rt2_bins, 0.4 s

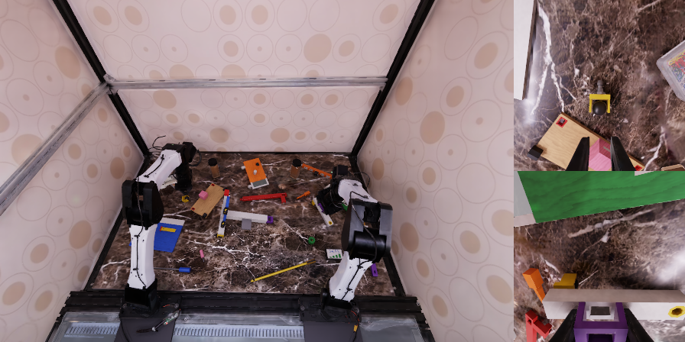R 377 -340 51, 23 11 -97, -88 -41 -25, 38. L 440 269 76, -3 16 -99, 98 17 0, 22. Camera -121 -72 885, 64 2 -77, 2 -100 -1

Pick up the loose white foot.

0 127 128 145 128 128 128 255 128 128 128 128 128 128 195
